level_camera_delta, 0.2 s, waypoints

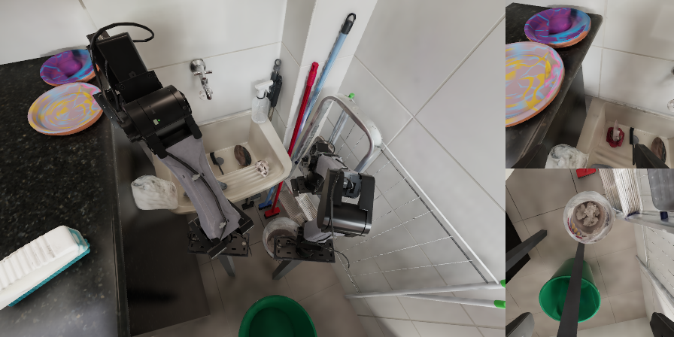R 233 829 382, 1 100 4, 100 -1 10, 91. L -252 349 381, -55 49 68, 78 0 63, 69. Camera 1055, 2 86 51, 100 -2 0

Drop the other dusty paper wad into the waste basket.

R479497519502497501501 L500500500500500500501
